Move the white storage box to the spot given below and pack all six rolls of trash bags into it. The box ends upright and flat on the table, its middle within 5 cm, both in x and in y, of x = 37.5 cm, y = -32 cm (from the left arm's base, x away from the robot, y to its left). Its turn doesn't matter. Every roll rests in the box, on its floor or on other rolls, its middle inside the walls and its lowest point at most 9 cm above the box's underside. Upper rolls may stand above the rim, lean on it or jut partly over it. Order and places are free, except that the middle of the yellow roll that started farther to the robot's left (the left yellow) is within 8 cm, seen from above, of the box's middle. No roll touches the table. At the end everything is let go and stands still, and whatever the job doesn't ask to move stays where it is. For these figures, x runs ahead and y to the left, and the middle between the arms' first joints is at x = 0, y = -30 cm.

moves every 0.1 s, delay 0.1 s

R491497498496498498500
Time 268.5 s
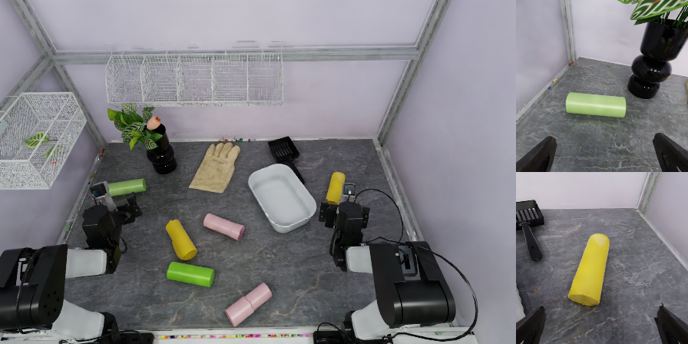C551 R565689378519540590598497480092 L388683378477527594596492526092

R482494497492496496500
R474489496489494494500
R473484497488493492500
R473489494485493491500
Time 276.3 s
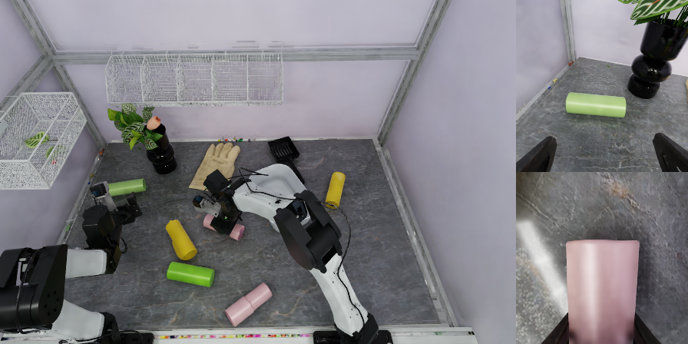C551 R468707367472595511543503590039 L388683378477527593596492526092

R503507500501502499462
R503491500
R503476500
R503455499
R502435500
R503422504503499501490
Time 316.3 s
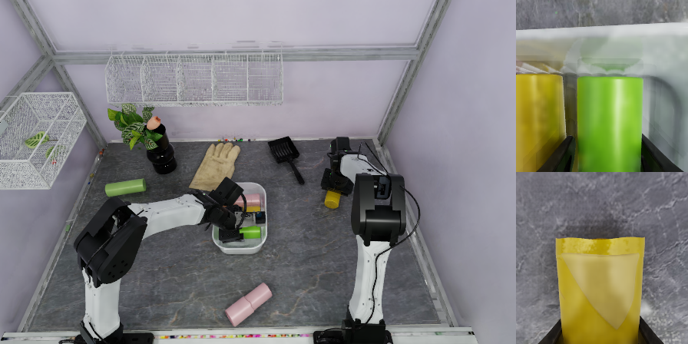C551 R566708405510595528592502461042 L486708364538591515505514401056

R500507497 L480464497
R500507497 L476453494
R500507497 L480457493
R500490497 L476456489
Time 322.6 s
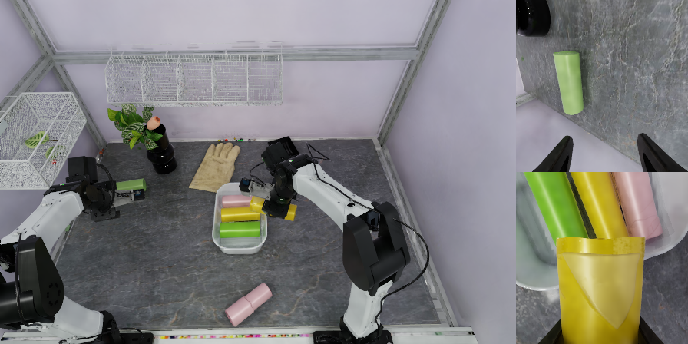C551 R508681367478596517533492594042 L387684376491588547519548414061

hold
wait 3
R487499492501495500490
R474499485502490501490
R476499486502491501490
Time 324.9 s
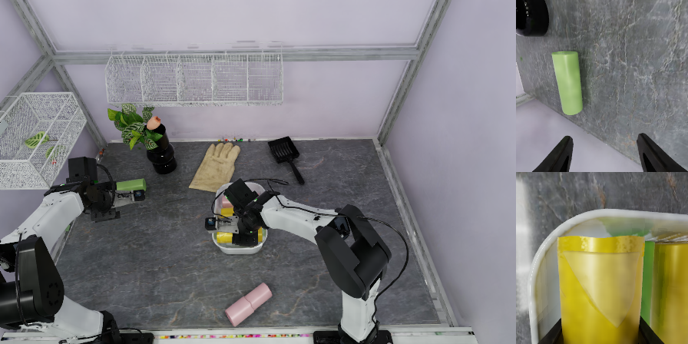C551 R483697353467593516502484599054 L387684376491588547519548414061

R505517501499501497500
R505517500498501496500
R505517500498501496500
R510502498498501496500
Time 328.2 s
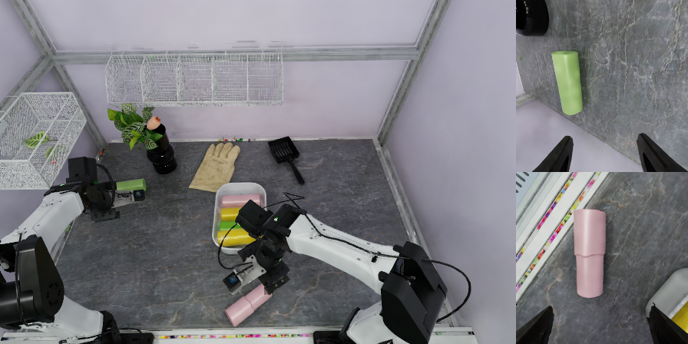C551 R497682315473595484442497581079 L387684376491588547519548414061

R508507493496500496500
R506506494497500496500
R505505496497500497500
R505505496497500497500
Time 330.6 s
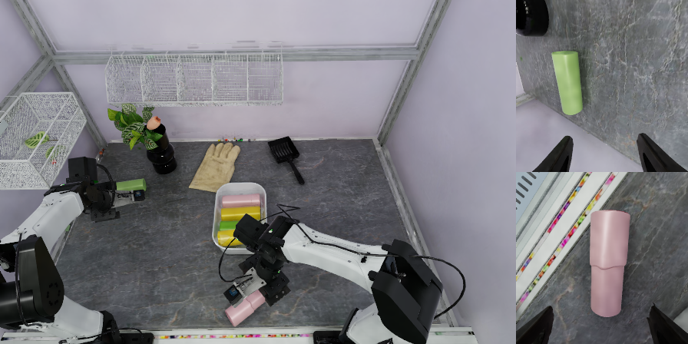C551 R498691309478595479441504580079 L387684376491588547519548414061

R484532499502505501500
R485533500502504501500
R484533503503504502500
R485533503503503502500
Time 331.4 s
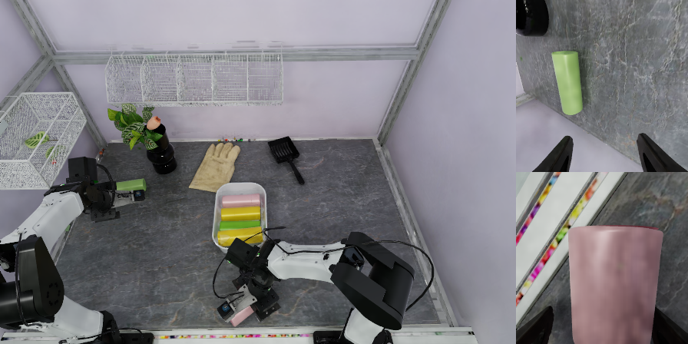C551 R492709306477595479442504582079 L387684376491588547519548414061

R495508504503502500460
R498506503502502499460
R499506503502502499460
R499506503502502499460
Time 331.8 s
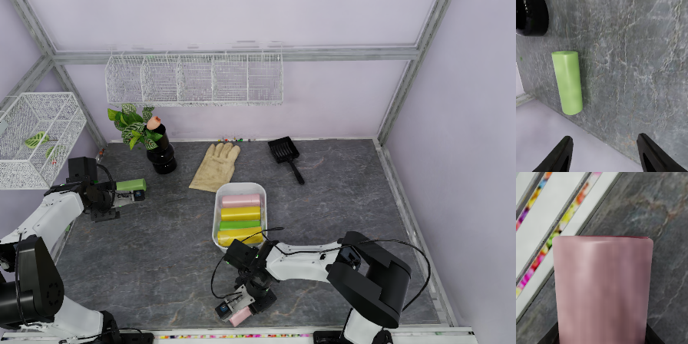C551 R491709306476595480443503582043 L387684376491588547519548414061

R499506503502502499460
R499506503502502499460
R499489503
R500473502
R500450502
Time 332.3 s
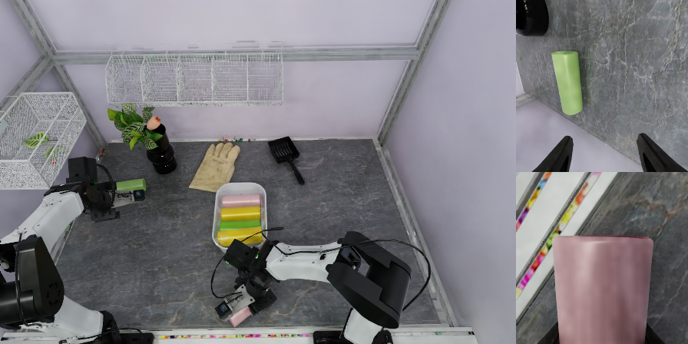C551 R492708306477595480443504582043 L387684376491588547519548414061

R498430502
R497429513503504501490
R502439520502507498490
R506463530501510495490
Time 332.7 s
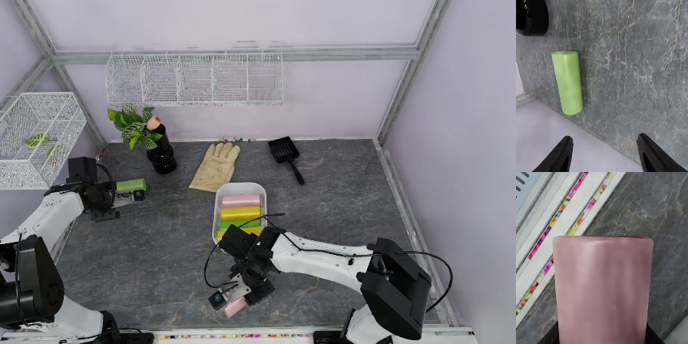C551 R488687309472595484444498583043 L387684376491588547519548414061

R507480539502513494490
R504492543502513495490
R502497531502509496490
R498495534503509498490
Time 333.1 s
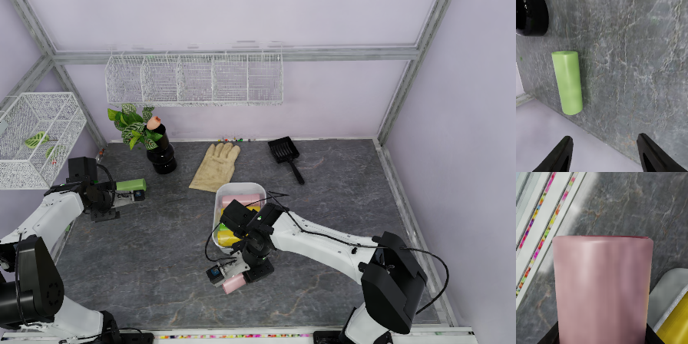C551 R489683321474596488455499589043 L387684376491588547519548414061

R496493539504511499490
R494492545505512500490
R496494539505511500490
R496494534504509500490
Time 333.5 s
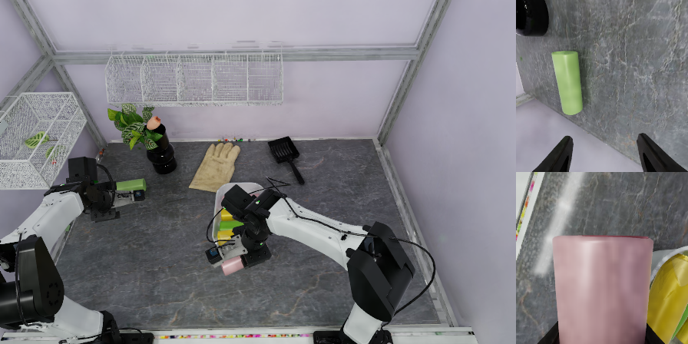C551 R489683331474596493464497593043 L387684376491588547519548414061

R495494530504508501490
R494494530504508501490
R496494527504508501490
R495494525504506501490
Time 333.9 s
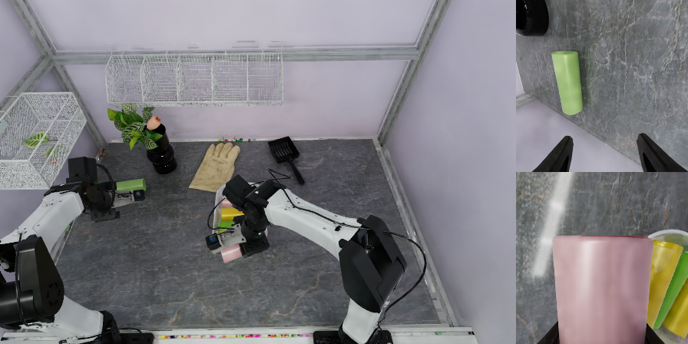C551 R488682338474596496469496595043 L387684376491588547519548414061

R495494522504506502490
R496494521503505501490
R496495520503505501490
R495494520504505501490
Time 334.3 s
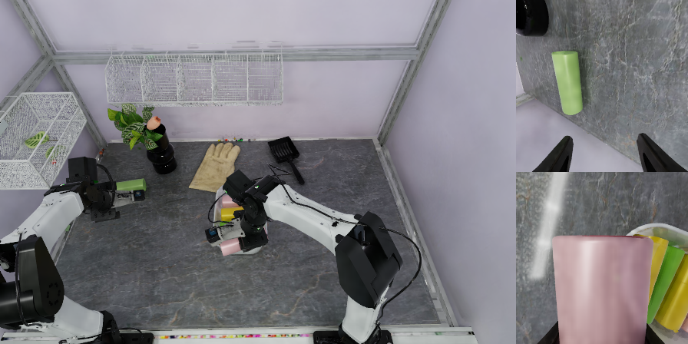C551 R487682342473596498473495596043 L387684376491588547519548414061

R497495518503505501490
R497495516503504501490
R497495514503503501490
R497495512503503501490
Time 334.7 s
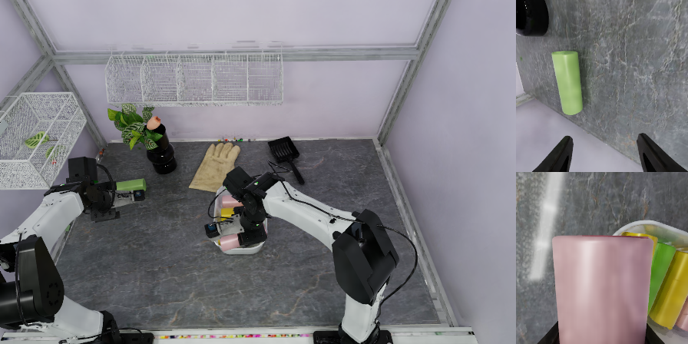C551 R487682344474596499475494597043 L387684376491588547519548414061

R497495511503502501490
R497495511503502501490
R497495511503502501490
R497495511503502501490
R497495510503502501490
R498496509502502501490
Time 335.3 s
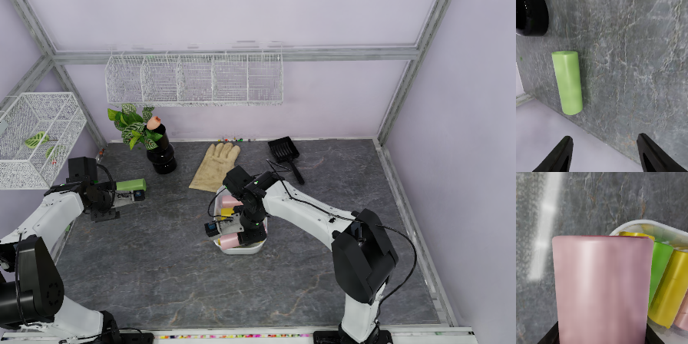C551 R487681345473596500475493597043 L387684376491588547519548414061

R499498505
R499499504
R499499503
R499498503
R499498503
R499498503
R499499503
R499499503
R499499503
R499499503
R499499502
R499499502
R500499502
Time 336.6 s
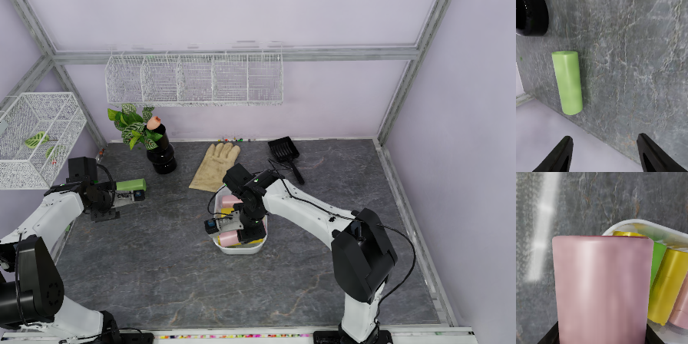C551 R486681346473596501476493597043 L387684376491588547519548414061

R500499502
R499499502
R499499502
R499499502
R498500517502505501490 L499505510
R497501532503510502490 L498511520
R498502532503510501490 L497510522
R497504536504511502490 L496504527
R495503538504511503490 L496498529504500501500
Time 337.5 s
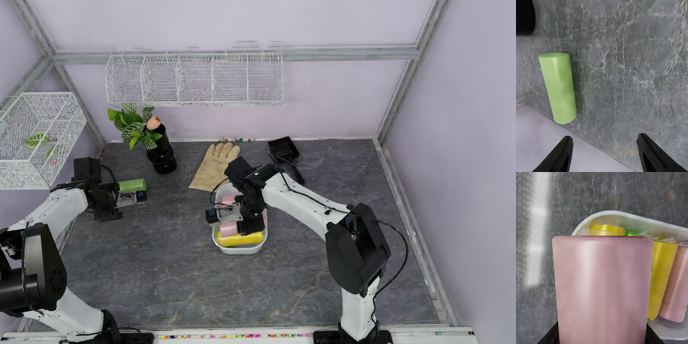C551 R486682354473596505486491599043 L386690379491590542520543412061

R493503544505513504490 L496498532505500502500
R495502535505511503490 L497499524504500501500
R496514526504508502490 L497502524503500501500
R496525521503507502490 L498503528503500501500
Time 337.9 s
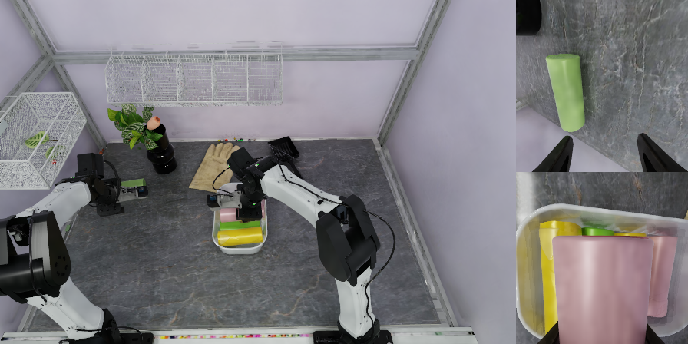C551 R485684366471595512498487599043 L385693386491590543520544412061

R496530519503506502490 L497502531504500501500
R498537512502504502490 L498506533504500501500
R500539507502502501490 L498509536503500501500
R498532505 L498513540503500501500
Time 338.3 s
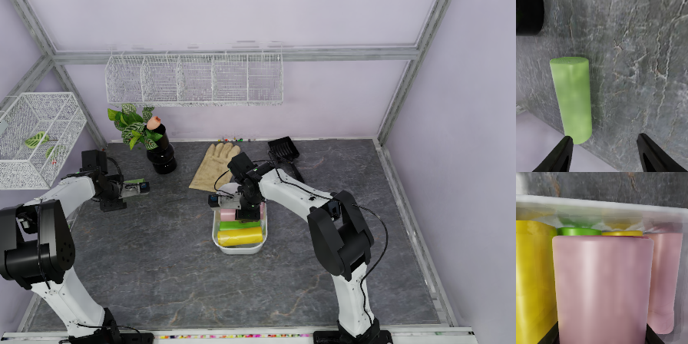C551 R485694368472595513501487599043 L383697393491590543519544412061

R497525506503501502490 L497517540503499501500
R497515505503501502514 L498519536503499501500
R497514505502500502514 L498519535504499500500
R498514504502500501513 L499516532504499500500
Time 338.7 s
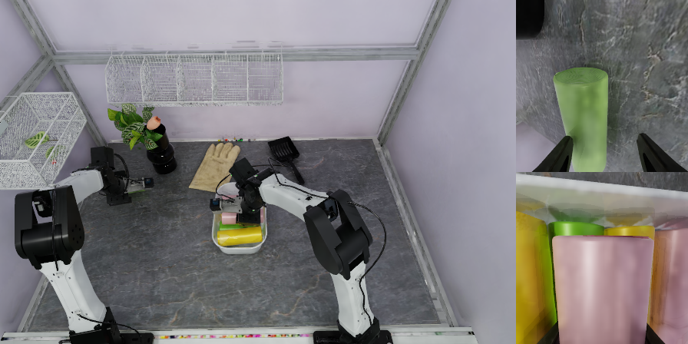C551 R485696370470594515503485599055 L382703404490589545518546413061

R500516499 L501520524
R505502496 L503519515
R509488494 L504517509
R509486493 L504513504
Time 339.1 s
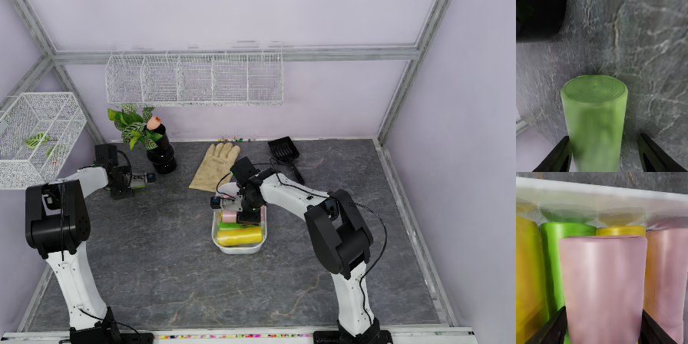C551 R485696370470594515503485599055 L381706410489587548518549415061

R513474490 L504513501497499499460
R516461490 L504514500497499499460
R519451489 L504512498497499499460
R514459491 L504512497497499499460
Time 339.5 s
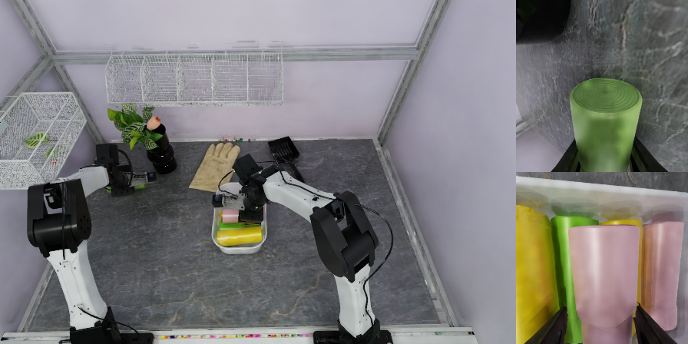C551 R489687368470594516504485599055 L381707411489587548518550415040

R522465493500501499500 L504511498497499499460
R531473493499504498500 L504511497497499499460
R539472495498506498500 L504511497497499499490
R543476497500508499508 L504511498497499499490
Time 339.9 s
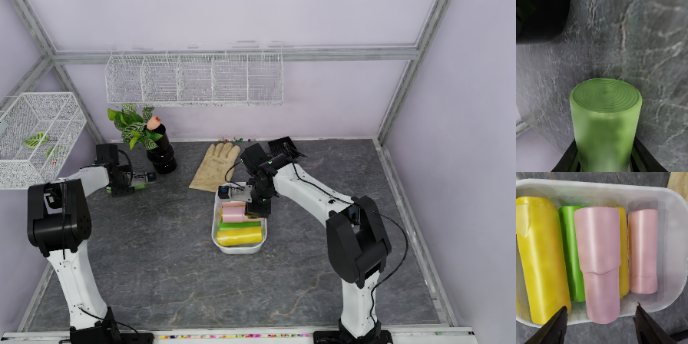C551 R496680369472595516509486599055 L381707411489587548518550415040

R545482499500509499508 L504511498497499499490
R542491499500509499505 L504511497497499499490
R543498499499510499505 L504511497497499499490
R544501499499510498505 L504511498497499499490
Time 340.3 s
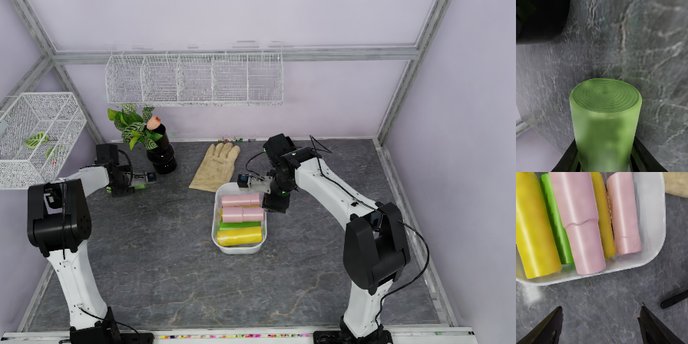C551 R509676372473594521521485597065 L381707411489587548518550415040

R538499499499509499500 L504511497497499499490
R539497501500509499505 L504504490497499499490
R540497501501509499500 L504497482497499499490
R535498499501508499500 L504494479497499499490
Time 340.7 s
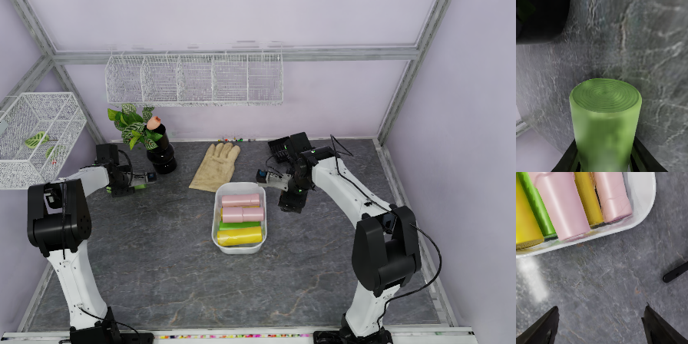C551 R522676374477595522533486593072 L381707411489587549518550415040

R537498499501508499500 L504487473497499499490
R537497501501509500500 L504481470497499499490
R532498500501507500500 L504479475
R535498501502508500508 L505472478
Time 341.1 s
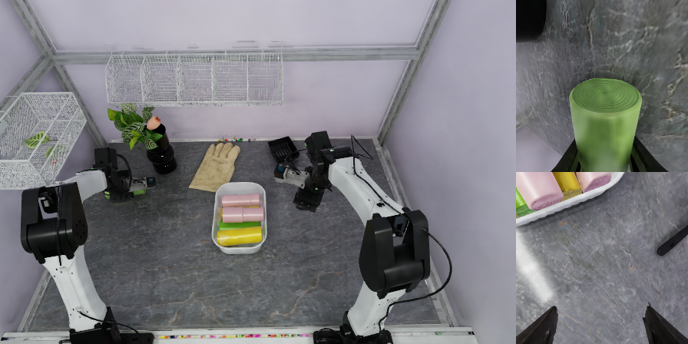C551 R535676376480595525545486588072 L383706402490589544518545412040

R535498501502508500508 L505465482
R529497501502506500500 L504467485503500500490
R518496500502503500500 L506464483504500500490
R505496497 L508463480503500500490
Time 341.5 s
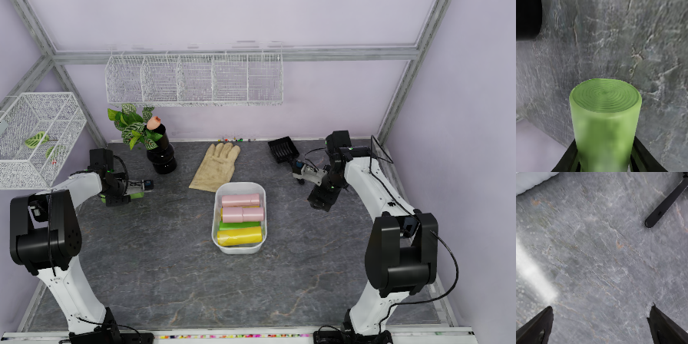C551 R546676378483595527554486583079 L384699396490589544518545413040

R498496496502497500500 L512462473
R498496496502497500500 L514458473
R498496496502498501500 L516458472503499500490
R498496496502498501500 L521461472
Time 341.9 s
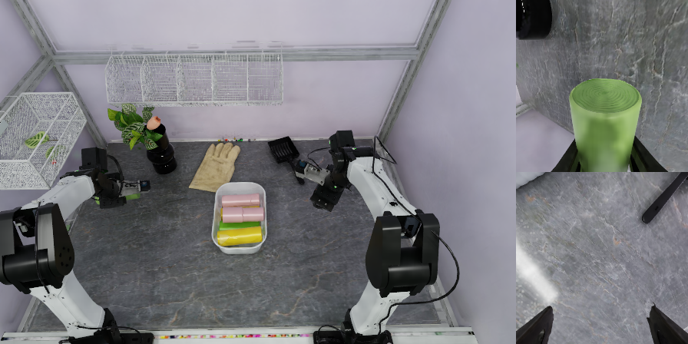C551 R546676378483595527553486583079 L386689388490589545518546413040

R497496496502498501500 L517472479
R497496496502498501500 L524478484500499499490
R497496496502498501500 L530482487
R497496496502498501500 L530484489
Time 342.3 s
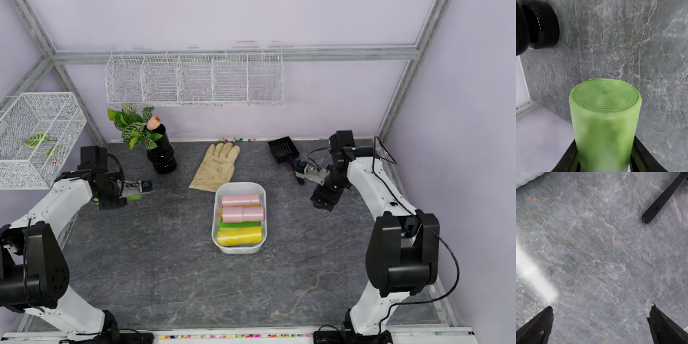C551 R546676378483595527553486583079 L394683382491589544517545412040

R497496496502498501500 L534483494501499500490
R497496496502498501500 L534484499501498500490
R497496496502498501500 L525486501
R497496496502498501500 L529484506503498500490
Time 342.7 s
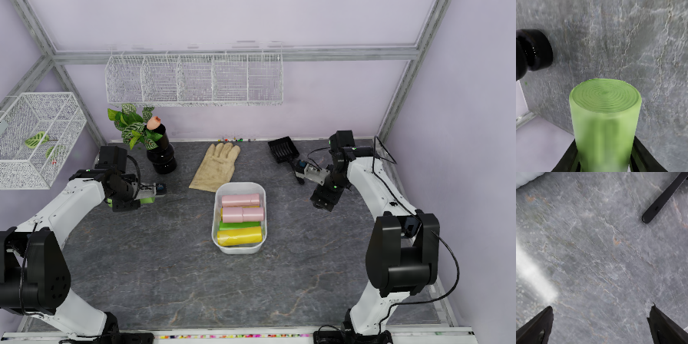C551 R546676377483595527553486583079 L406682380493591541513542410040

R498497497 L532484508503498500490
R498498498 L526486508503497500490
L532488508502498499490
R499502499 L533490507501498499490
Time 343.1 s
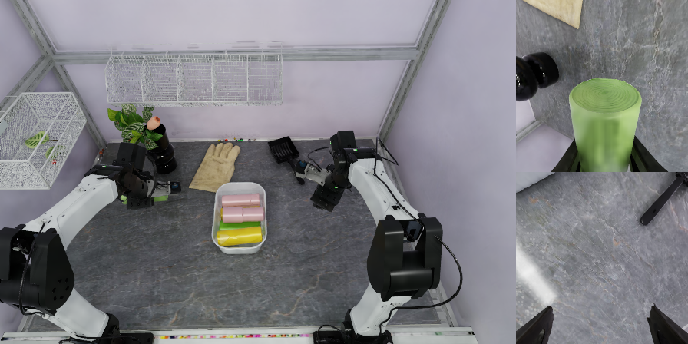C551 R545675377482594528553485584079 L416680381494591542511542410040

R499502499 L528490508501497499490
R499501499 L534489508502498499490
L536489507501498499490
L533490507
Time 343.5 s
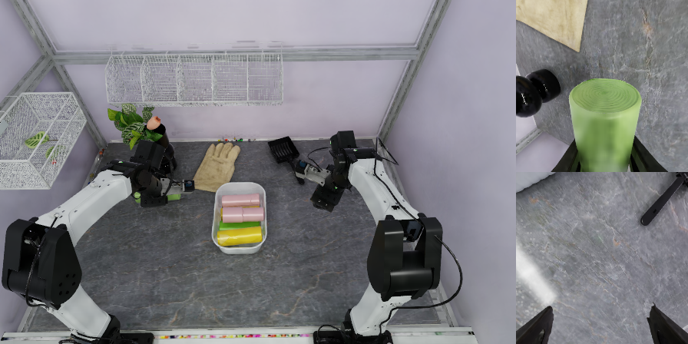C551 R545675377482594528553485584079 L426679382494591540510541409040

L536490507501498499490
L537490506501498500490
L536490507
L538490506501498499490
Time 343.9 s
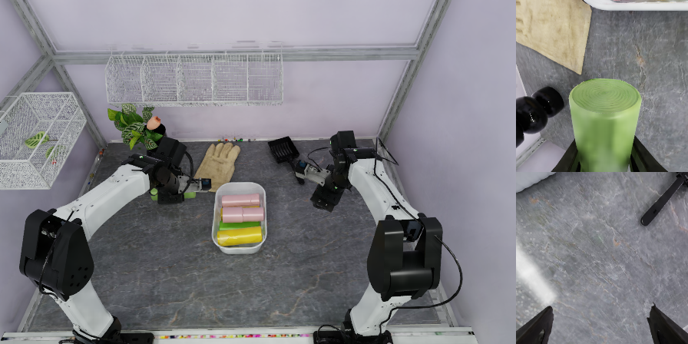C551 R545675377482594528552485584079 L439678384495592539507540408040

L534491505501498499490
L531491506
L524491504
L519492504501497500490
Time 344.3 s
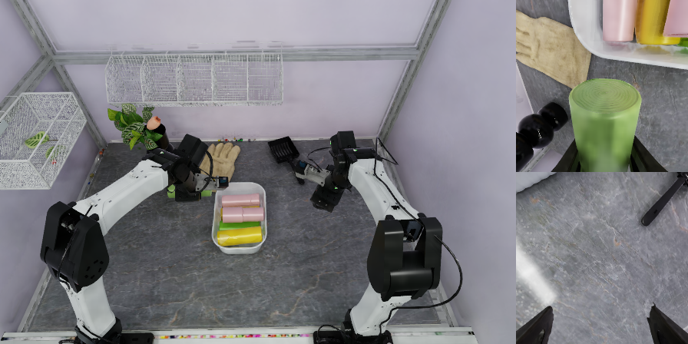C551 R545675377482594528552485584079 L450678385497592538506539408040

L516492504
L514492505
L514492503502498500490
L512492503
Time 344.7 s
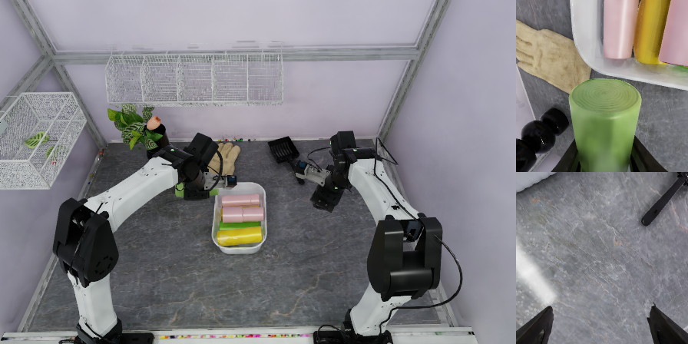C551 R545675377482594528552485584079 L455678385496593537506538408040

L511492503
L511492504502498500490
L511493504
L510493504
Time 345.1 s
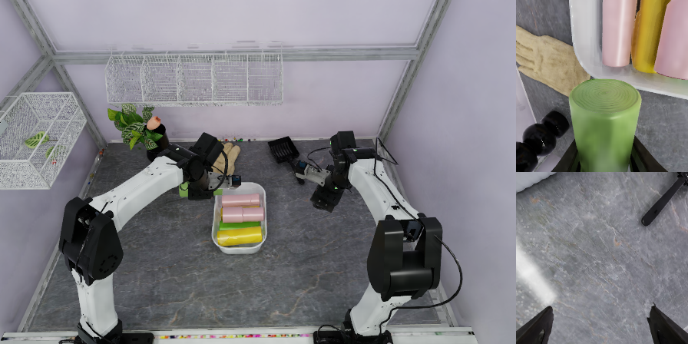C551 R545675377482594528552485584079 L458677385496593537506537407040

L507493503
L504493503
L503492504
L503493504
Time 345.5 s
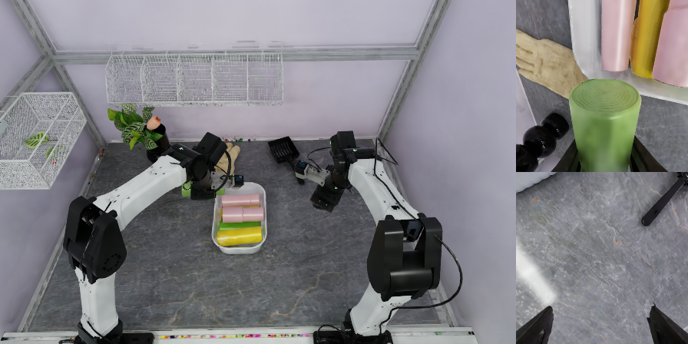C551 R545675377482594528552485584079 L459678385496593537506537407040

L503493504503499499490
L503493504503499499490
L503493504503499499490
L503493504
L503493504503499499490
L503493504503499499490
L503493504
L503493504
L503494503
L502496502
